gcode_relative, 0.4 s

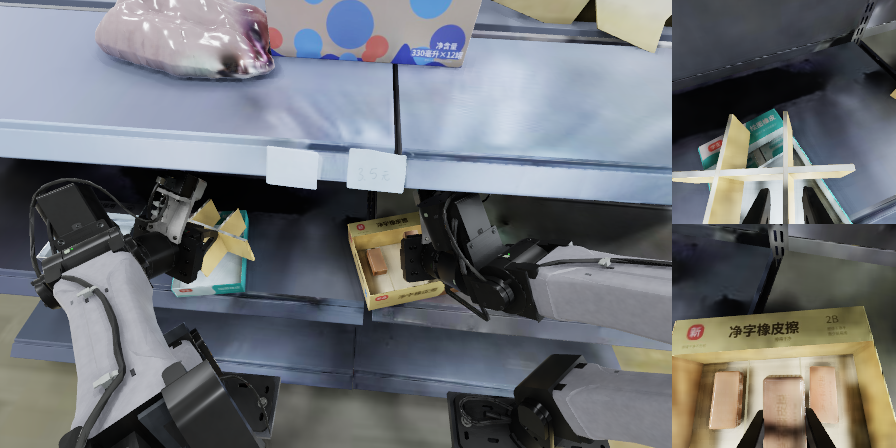R 251 -77 69, 68 21 -70, 26 -97 -4, 25. L 213 266 115, 79 -27 -55, -34 -94 -4, 24. Camera -125 41 574, 64 3 -77, 8 -100 2

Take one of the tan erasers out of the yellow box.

T1 G91 G1 X-8.4 Y-20.5 Z17.5 A1.0 B-10.7 C6.2 S15.2
T2 G91 G1 X0.0 Y0.0 Z0.0 A0.0 B0.0 C0.0 S23.3
